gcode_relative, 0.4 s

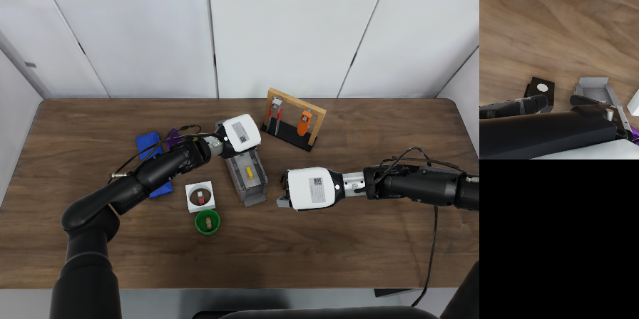R 351 -106 116, 25 8 -97, -28 96 0, 27, tips -46 134 168, -43 176 166, -39 123 101, -55 122 97, -76 121 92. L 510 19 74, 25 6 -97, 27 -96 1, 9, tips 27 143 171, 25 168 171, 27 120 107, 46 120 106, 66 124 106. Camera 71 40 828, 47 -2 -88, -4 -100 0

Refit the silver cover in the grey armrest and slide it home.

T1 G91 G1 X0.0 Y0.0 Z0.0 A0.0 B0.0 C0.0 S24.3
T2 G91 G1 X-0.1 Y0.4 Z-0.2 A0.0 B0.0 C0.0 S31.7
T2 M100 (thumb) 1.5 -5.9 2.7
T2 M100 (index) 1.5 7.4 2.5
